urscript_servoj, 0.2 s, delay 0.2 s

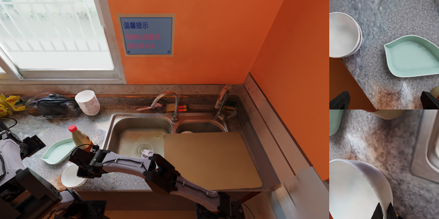R joints 76 152 141 -43 -1 71, 150 317 61, 11 56 -82, 12 -83 -55, 5. L joints 50 69 61 -52 0 -4, 187 542 192, 30 39 -87, 81 -59 2, 90. Camera -124 -66 818, 68 0 -73, 0 -100 0
servoj([1.3277, 2.6506, 2.4564, -0.7561, -0.0251, 1.2335]) # right
rq_move(241) # right
servoj([0.8720, 1.2020, 1.0684, -0.9089, -0.0010, -0.0648]) # left
rq_move(5) # left

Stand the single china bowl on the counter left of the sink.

servoj([1.3352, 2.6768, 2.4476, -0.6984, 0.0487, 1.2616]) # right
rq_move(255) # right
